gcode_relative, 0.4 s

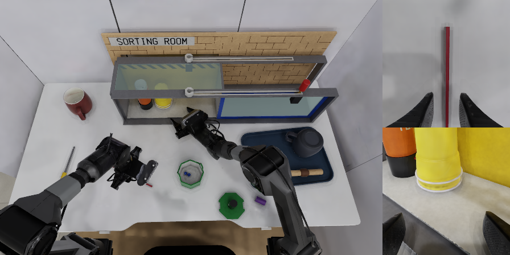R 474 34 27, 74 61 -28, 63 -78 -1, 75. L 231 195 61, 1 0 -100, -89 45 -1, 25. Camera 2 2 868, 45 -1 -89, 0 -100 1

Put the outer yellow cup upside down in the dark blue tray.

T1 G91 G1 X17.0 Y13.6 Z0.4 A-0.1 B-0.1 C-0.1 S75.2
T2 G91 G1 X0.0 Y0.0 Z0.0 A0.0 B0.0 C0.0 S26.3
